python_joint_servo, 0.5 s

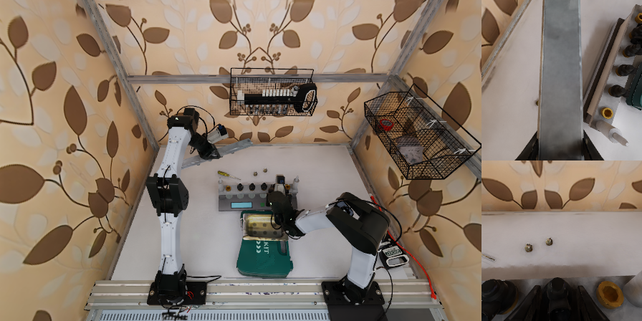R joints 46 108 43 40 45 18, 387 -76 103, 95 -3 -30, -3 -100 0, 38. L joints -4 132 144 -85 30 56, 482 186 223, 22 -52 -82, -91 -42 3, 38. Camera -144 71 879, 67 1 -75, 0 -100 -1
right.servo_j([0.804, 1.880, 0.746, 0.705, 0.786, 0.307])
right.gripper.move(0.038)
left.servo_j([-0.073, 2.303, 2.513, -1.478, 0.529, 0.979])
left.gripper.move(0.038)

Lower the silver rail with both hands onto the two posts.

right.servo_j([0.861, 1.749, 0.729, 0.582, 0.833, 0.322])
left.servo_j([-0.138, 2.282, 2.461, -1.446, 0.528, 0.976])
left.gripper.move(0.000)
